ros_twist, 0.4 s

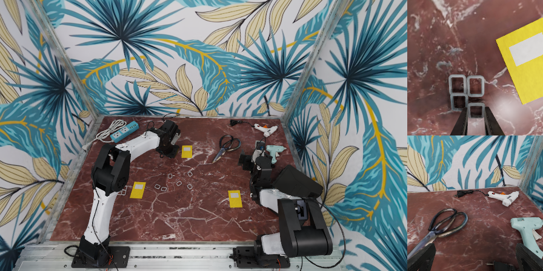R 395 -306 133, 96 -8 -28, -9 -100 -2, 92. L 463 87 17, 29 -11 -95, -40 -92 -1, 18. Camera -116 -59 882, 63 -2 -77, 0 -100 2

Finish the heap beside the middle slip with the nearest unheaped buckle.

right_twist: {linear: {x: 0.000, y: 0.000, z: 0.000}, angular: {x: 0.00, y: 0.00, z: 0.00}}
right_gripper: {position: 0.092}
left_twist: {linear: {x: 0.000, y: 0.002, z: -0.002}, angular: {x: 0.00, y: -0.01, z: 0.00}}
left_gripper: {position: 0.000}
